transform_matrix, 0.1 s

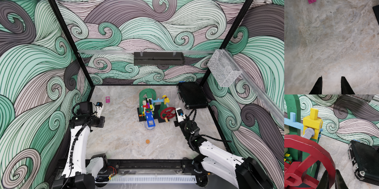R 307 -190 181, 97 18 -13, 21 -94 29, 11. L 233 324 189, 46 -7 -88, -14 -99 0, 30. Camera -126 57 887, 64 0 -76, 0 -100 0
right matrix: 0.074 0.210 0.975 0.307 0.307 -0.935 0.178 -0.190 0.949 0.286 -0.133 0.181; gripper: 0.011
left matrix: 0.874 -0.141 0.465 0.233 -0.124 -0.990 -0.066 0.324 0.469 0.000 -0.883 0.189; gripper: 0.030

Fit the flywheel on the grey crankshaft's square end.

right matrix: -0.035 0.173 0.984 0.309 0.222 -0.959 0.176 -0.190 0.974 0.225 -0.004 0.220; gripper: 0.000
left matrix: 0.874 -0.140 0.464 0.233 -0.124 -0.990 -0.066 0.324 0.469 0.000 -0.883 0.190; gripper: 0.031
